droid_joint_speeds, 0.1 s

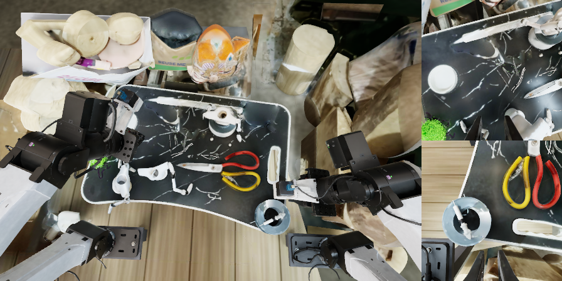R joints 15 60 42 -67 -27 -75, 133 -194 105, -4 46 -89, 100 2 -4, 18. L joints -19 65 54 -49 4 3, 264 206 156, 44 -23 -87, -41 -91 3, 27. Camera 68 -5 712, 32 4 -95, 4 -100 -3

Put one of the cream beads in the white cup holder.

[-0.12, 0.23, 0.41, -0.08, 0.44, 0.68, 0.81, -0.43, 0.44, -0.25, 0.92, 0.40, 0.52, 0.70]
